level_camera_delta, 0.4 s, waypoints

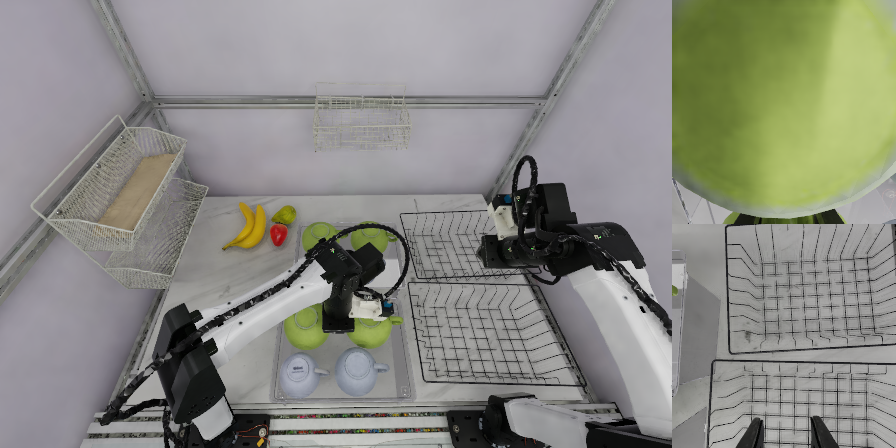R 340 523 356, -1 86 51, 100 0 1, 30. L 10 644 247, 2 100 -1, 1 -1 -100, 27. Camera 796, 1 76 64, 100 -1 0

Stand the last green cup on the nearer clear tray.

R500500500500500500501 L485444504507495485501
